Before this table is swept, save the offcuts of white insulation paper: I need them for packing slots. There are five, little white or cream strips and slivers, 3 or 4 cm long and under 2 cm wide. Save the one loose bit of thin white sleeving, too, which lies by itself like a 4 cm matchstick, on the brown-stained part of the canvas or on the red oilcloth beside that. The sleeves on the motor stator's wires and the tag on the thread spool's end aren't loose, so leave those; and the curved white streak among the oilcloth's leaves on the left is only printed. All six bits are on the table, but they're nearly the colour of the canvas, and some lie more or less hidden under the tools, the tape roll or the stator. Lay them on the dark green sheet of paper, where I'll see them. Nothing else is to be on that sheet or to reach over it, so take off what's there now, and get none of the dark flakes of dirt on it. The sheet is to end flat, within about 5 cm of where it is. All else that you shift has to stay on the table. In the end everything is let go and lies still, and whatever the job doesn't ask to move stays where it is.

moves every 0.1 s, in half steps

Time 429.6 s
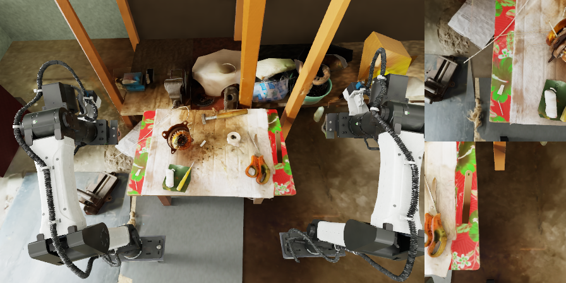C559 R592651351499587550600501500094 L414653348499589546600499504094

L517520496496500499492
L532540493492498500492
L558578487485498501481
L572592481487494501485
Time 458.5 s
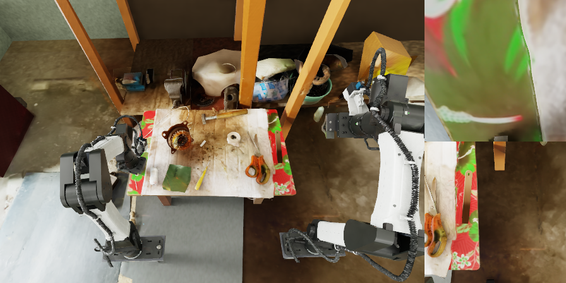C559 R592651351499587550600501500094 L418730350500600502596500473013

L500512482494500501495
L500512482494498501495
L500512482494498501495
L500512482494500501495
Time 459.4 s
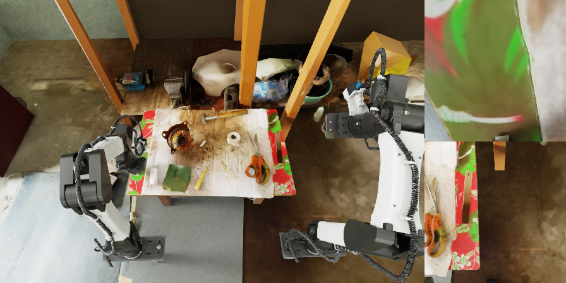C559 R592651351499587550600501500094 L418730350500600503596500473008

L500448482492500500500
L500426484492500500500
L498406498
L497402512506500501500
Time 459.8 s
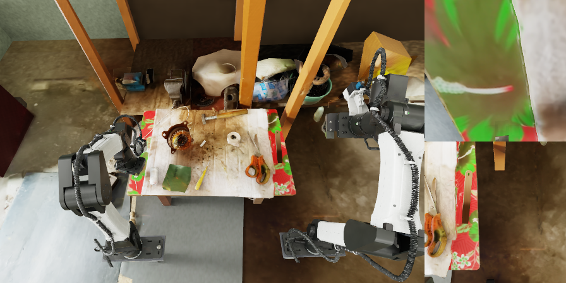C559 R592651351499587550600501500094 L419725347501600497596498473008

L498412508508500502500
L500436502
L500452500
L499458506
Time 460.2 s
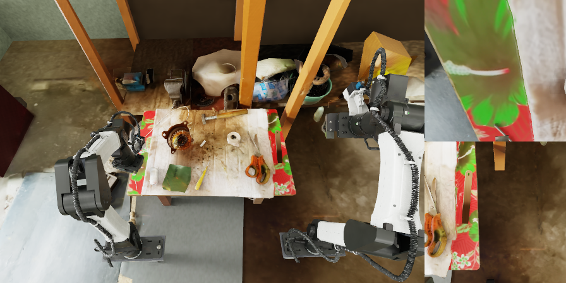C559 R592651351499587550600501500094 L419720347501600496596498473008

L499460512506498501500
L499464512508500502500
L501478506
L500492500
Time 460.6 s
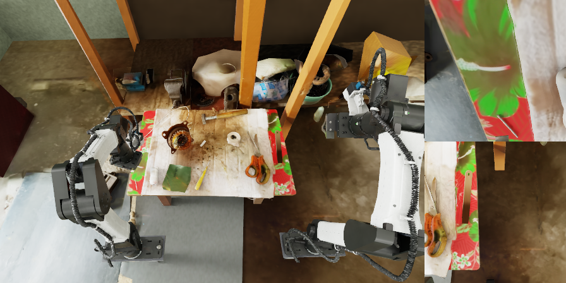C559 R592651351499587550600501500094 L418715348500600499596500473008

hold
hold
L501502504
L501502504
L502504502
L499502504
L500504502
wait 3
L530494493
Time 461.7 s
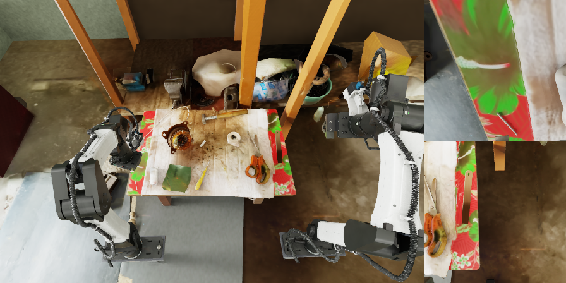C559 R592651351499587550600501500094 L418715348500600499596500473008

L559484483500498500500
L605484464500496500500
L634488444500492500500
L635504430496486499500
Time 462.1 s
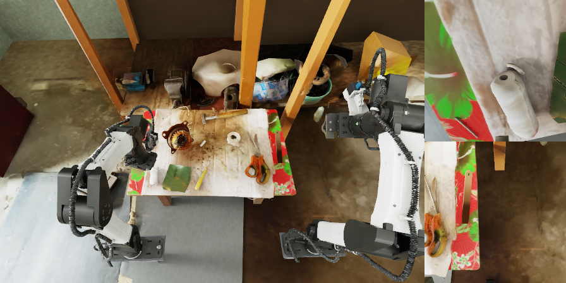C559 R592651351499587550600501500094 L436712345500600502595501469008

L623516429492482498500
L587534442492478500500
L561544456496478499500
L530550474498482500500
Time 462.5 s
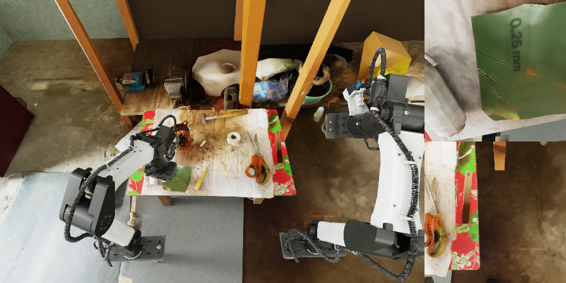C559 R592651351499587550600501500094 L451716337499600499596501472008

L513552489500486498500
L505548497500490498500
L503548497498494500500
L503546495
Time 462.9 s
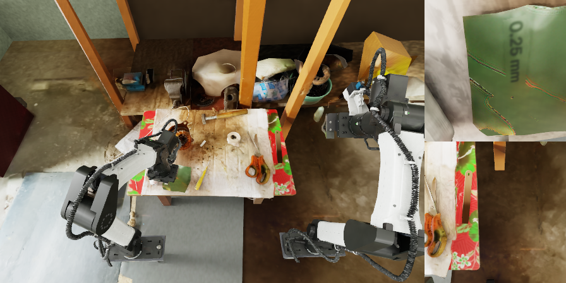C559 R592651351499587550600501500094 L452721337499600501597501476008

L502544492
L502536490
L500528490
L500522490
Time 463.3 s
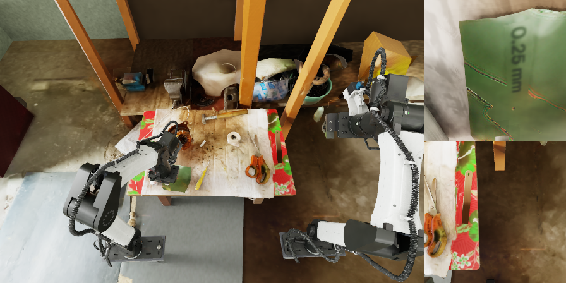C559 R592651351499587550600501500094 L452723338500600501597501477008

L499522485
L499522485494498501500
L498522483494498501500
L499516485
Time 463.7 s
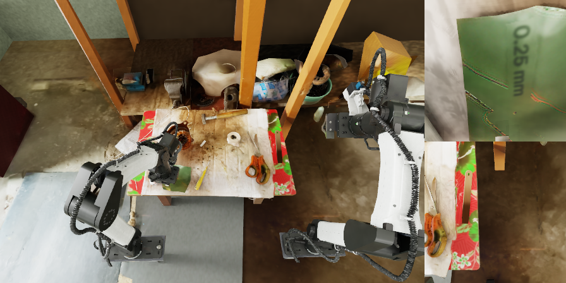C559 R592651351499587550600501500094 L452725337499600500597501477008

L502508492
L504502499
hold
hold
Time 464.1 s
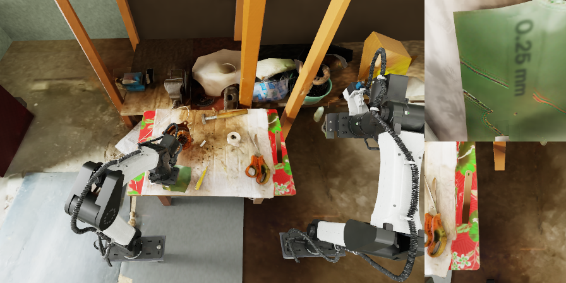C559 R592651351499587550600501500094 L452726336499600500597501478008

hold
hold
L500500498500500500514
L500500498500500500513
L500500498500500500508
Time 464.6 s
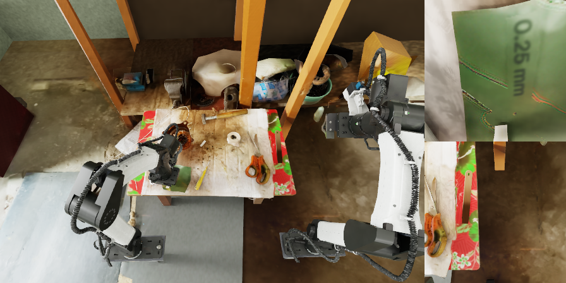C559 R592651351499587550600501500094 L452726336499600500597501478021

hold
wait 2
L500478500
L500458500
L485430501500494500500
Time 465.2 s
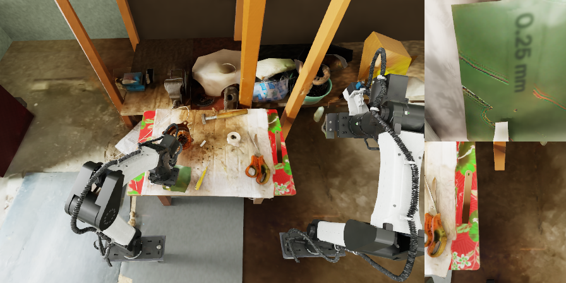C559 R592651351499587550600501500094 L451725336498600498597501478021

L470402504502486498500
L432412503504466499500
L393438494502448500500
L372476485496438501500
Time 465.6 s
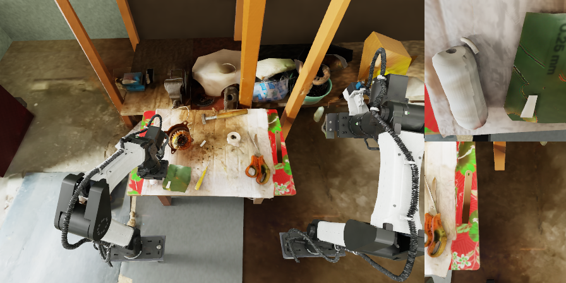C559 R592651351499587550600501500094 L441715338500600502600501496021

L371498479494438501500
L391506475496448501500
L410504482498456500500
L436496492502468500500
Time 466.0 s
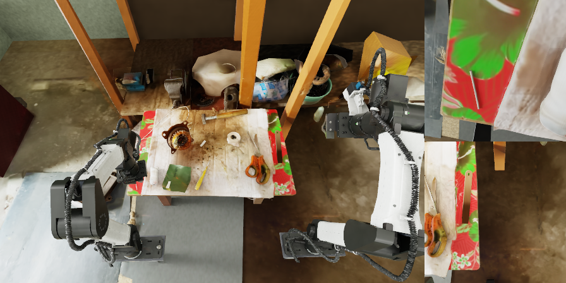C559 R592651351499587550600501500094 L423718335499600497597501526021

L451490499506476501500
L471490502506486501500
L483490502506492501500
L489490502506496501500
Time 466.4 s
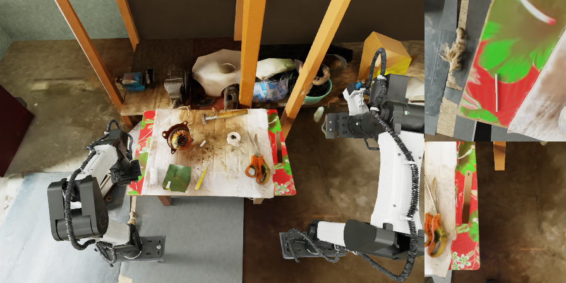C559 R592651351499587550600501500094 L419718335500600497595501532021

L491490502504496501500
L491490502504496501500
L491490502504496501500
L493490503
L495490503
L498492502
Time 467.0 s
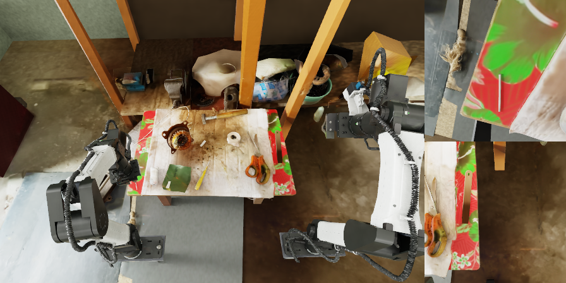C559 R592651351499587550600501500094 L419717335499600498594501534021

L498496502
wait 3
L502514502
L502530502
L502548502
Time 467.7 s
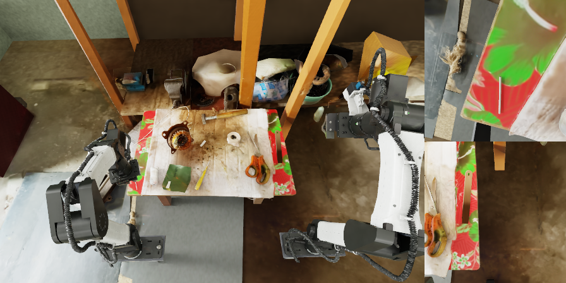C559 R592651351499587550600501500094 L418718335499600500594501534021

L504564501
L503564503
L503560505
L503548507
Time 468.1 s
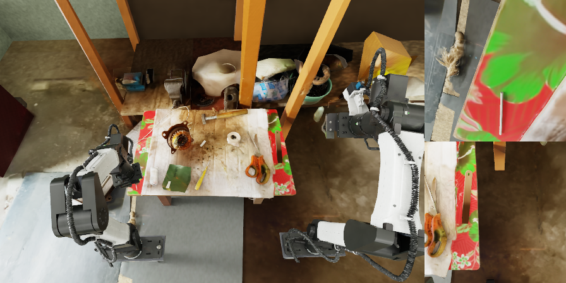C559 R592651351499587550600501500094 L418724335499600499594501534021

L503544505
L504542501
L504544499
L505536497
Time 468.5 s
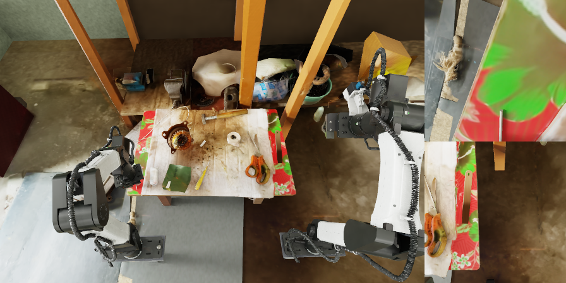C559 R592651351499587550600501500094 L418728336499600500594501535021

L505528495
L505522495498502500495
L506522493496502499495
L506520491496502499494
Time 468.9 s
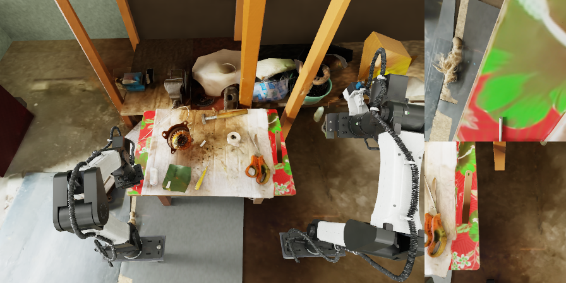C559 R592651351499587550600501500094 L418729336499600501594501535016

L506518493496502499494
L504516493496502499495
L503512495496502499495
L502512492496502499495
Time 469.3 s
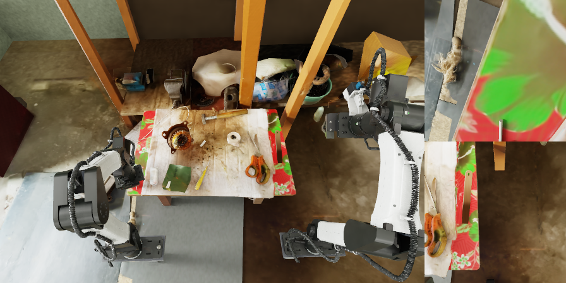C559 R592651351499587550600501500094 L418730336499600501594500535006

L502512492496502499495
L502510490
L502508490
L502508490
L502510490
L502498490
L502486490
L502466492
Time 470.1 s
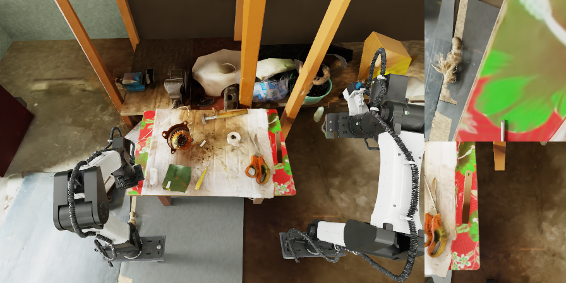C559 R592651351499587550600501500094 L418730336499600501594500535001

L502446492
L501424494
L499406504
L501410506
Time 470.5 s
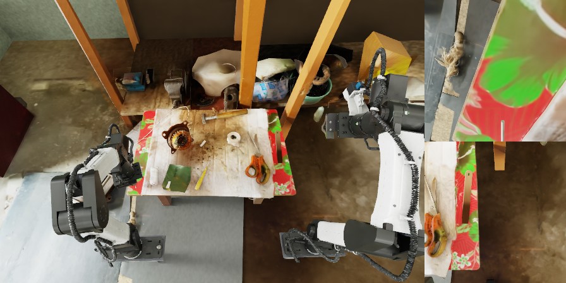C559 R592651351499587550600501500094 L418723336499600499594501535001

L500424498
L502446490
L502460492
L500464498
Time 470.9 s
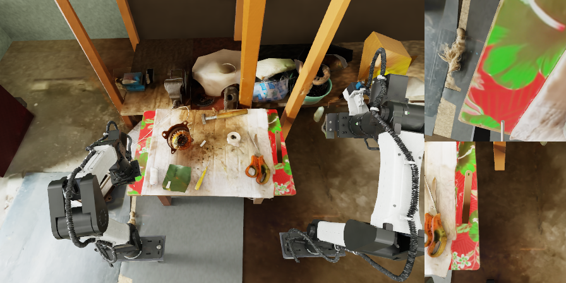C559 R592651351499587550600501500094 L419719335500600497594501535001

L501466504
L501466506
L500466508506500501500
L500470508
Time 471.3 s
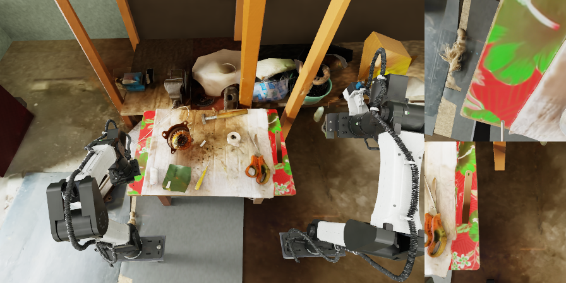C559 R592651351499587550600501500094 L418716335500600498594501535001

L499482504
L501494496
L501500496
hold
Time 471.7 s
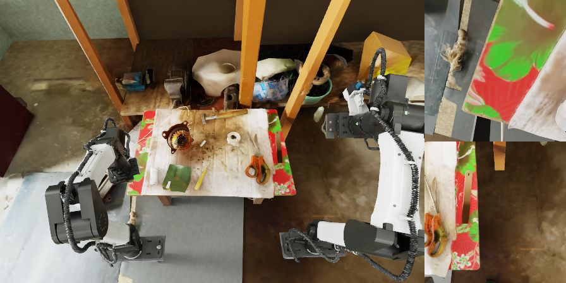C559 R592651351499587550600501500094 L419715335500600498594501535001

hold
hold
L528500504502510500500
L552500504502520500500
L595500505502534500500
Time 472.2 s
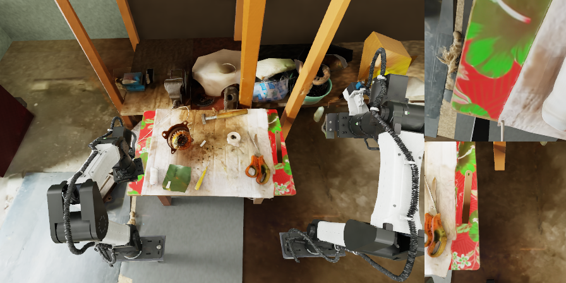C559 R592651351499587550600501500094 L425715336499600499597501526001

L618502504500542500500
L630504505500544500500
L630504507500544500500
L611510509498536500500
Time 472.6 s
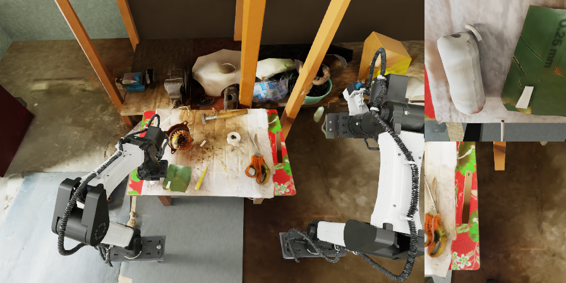C559 R592651351499587550600501500094 L447713336500600502600500496001

L595518507496532501500
L562536508496518501500
L539550509498508502500
L518554510
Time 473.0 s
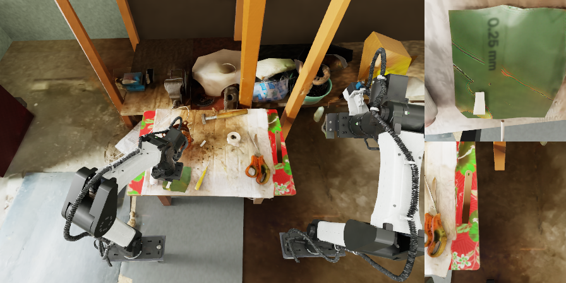C559 R592651351499587550600501500094 L457716336499600500599501483001

L510554510
L503554505
L500554502
L500554500
